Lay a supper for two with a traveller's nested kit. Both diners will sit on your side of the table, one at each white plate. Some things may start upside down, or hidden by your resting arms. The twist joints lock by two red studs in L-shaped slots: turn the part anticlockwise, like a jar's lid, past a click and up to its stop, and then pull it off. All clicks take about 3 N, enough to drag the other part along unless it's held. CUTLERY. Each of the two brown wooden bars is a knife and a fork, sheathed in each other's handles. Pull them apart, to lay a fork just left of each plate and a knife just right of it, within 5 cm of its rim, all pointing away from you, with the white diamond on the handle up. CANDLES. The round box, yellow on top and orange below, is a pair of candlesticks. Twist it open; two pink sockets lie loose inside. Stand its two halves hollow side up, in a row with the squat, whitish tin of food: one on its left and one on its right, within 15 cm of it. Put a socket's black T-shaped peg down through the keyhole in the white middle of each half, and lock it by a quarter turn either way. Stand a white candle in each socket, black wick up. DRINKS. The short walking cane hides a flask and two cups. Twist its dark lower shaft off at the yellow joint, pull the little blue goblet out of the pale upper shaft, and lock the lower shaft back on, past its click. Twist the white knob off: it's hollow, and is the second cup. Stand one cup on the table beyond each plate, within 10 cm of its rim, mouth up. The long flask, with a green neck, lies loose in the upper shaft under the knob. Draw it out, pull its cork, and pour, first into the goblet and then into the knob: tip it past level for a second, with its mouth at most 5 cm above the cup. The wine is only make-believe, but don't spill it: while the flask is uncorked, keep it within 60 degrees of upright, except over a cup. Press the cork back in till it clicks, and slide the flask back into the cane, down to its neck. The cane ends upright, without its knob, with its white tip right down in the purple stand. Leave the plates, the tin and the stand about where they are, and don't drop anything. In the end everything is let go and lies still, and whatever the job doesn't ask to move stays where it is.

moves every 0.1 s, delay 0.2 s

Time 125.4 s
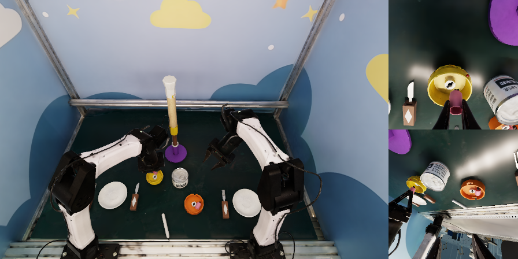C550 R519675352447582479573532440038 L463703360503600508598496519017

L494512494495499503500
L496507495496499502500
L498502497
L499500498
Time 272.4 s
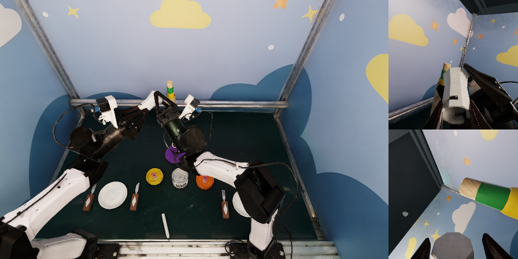C550 R473610381451444566482581555065 L465614370569469566562478425033

L499502501
L500502501
L499502501
L499502501
R504505495 L500502501
R508510489 L500502501
R516516480 L497514501494500505490
R522515471 L494522500490501508490
R520505473502500503500 L493519498491501508490
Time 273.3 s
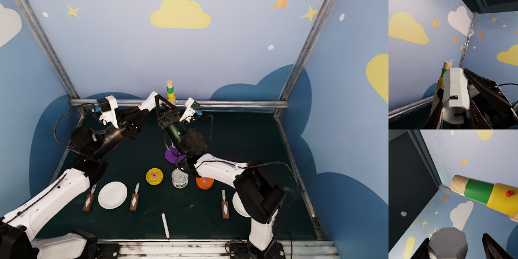C550 R474616379450446567483583554065 L465617371569472567562477425033

R514490480504500505500 L492526494488502511490
R510478487506500506500 L492533493484503514490
R509478490506500505500 L489541492481503516490
R507480490505500504500 L487545491478504517490
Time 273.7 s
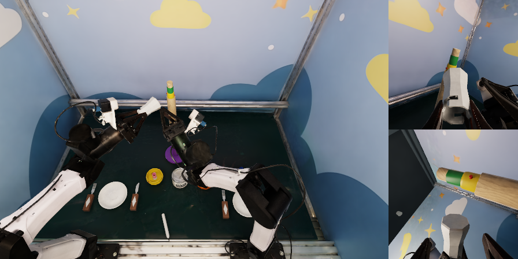C550 R478622375449448569485584552065 L461624371571487569565474429033

R507481491504500504500 L486543489479503517490
R507482491504500504500 L484540488479503518490
R506484492504500503500 L482538486481503519490
R503490495502500502500 L480537486481503520490
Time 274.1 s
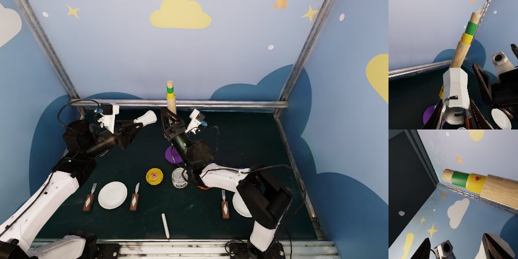C550 R479620374450446567483583554065 L455637371571514569570469435033

R500498498 L480539487481503521490
R498502501 L480542488481503522490
R498502501 L479546489480504523490
R499502502 L477547489480503523490
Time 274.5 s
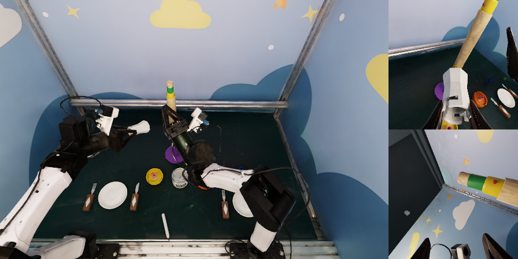C550 R480617372451443566481581556065 L448646369566538566575473440033

R499502502 L476545490480502524490
R499502502 L475543490480502524490
R499502501 L475542491480502524490
R499502502 L473542491480502524490
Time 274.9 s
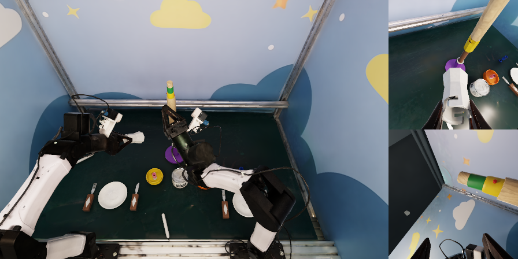C550 R480617372451443566481581556065 L441658368555562556580479443033

R499502501 L473543490480502524490
R499502501 L472542489480502524490
R499502501 L472541489479502523490
L472540489479502523490
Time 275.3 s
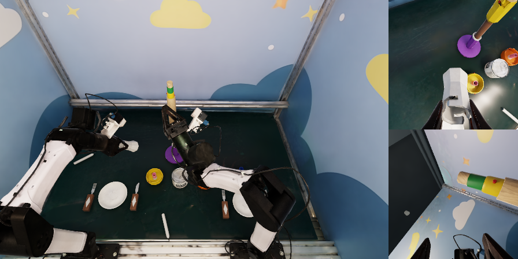C550 R480617372451443566481581556065 L434669369540581543583488445033

L473539489478502523490
L473539488478502523490
L476539489479502521490
L480540491480502519490
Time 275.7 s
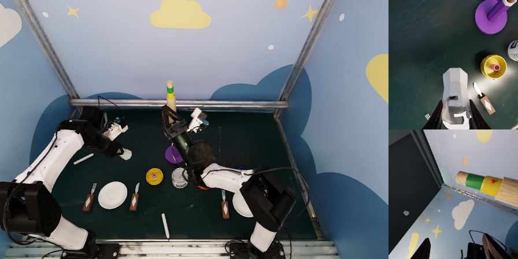C550 R479617372451444566482581555065 L426681369522594527584496447033

L485541491482502516490
L490538491485502513490
L492532490488502510490
L495527490491501507490
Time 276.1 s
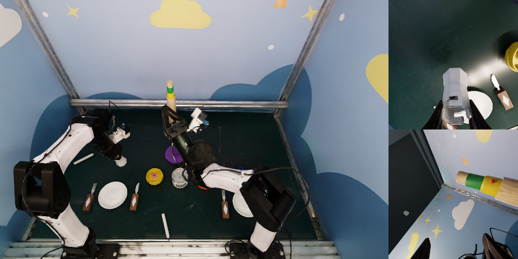C550 R479617372451444566482581555065 L421693370507599512584501446033

L497525489492501505490
L498525487492501504490
L499524486492501503490
L500522486492501502490
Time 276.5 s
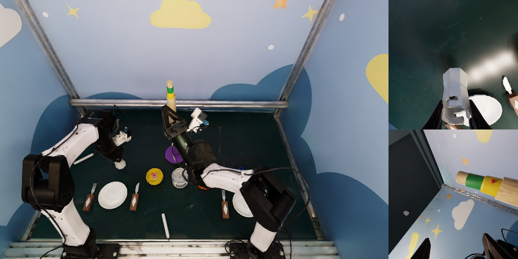C550 R479617372451444566482581555065 L420698371502600510584503446033

L500518486493501502490
L501517485492501502490
L500517483492501502490
L500519482491501502490
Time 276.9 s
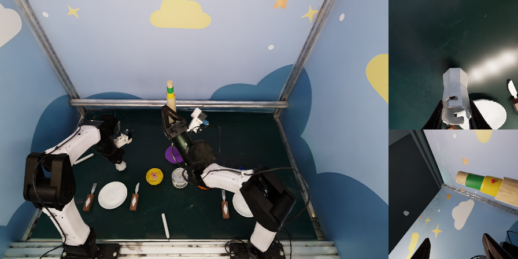C550 R479617372451444566482581555065 L419701371502600510584504446033

L501518481491501502490
L501515483491501502490
L501512483492501502490
L501511483492501502490
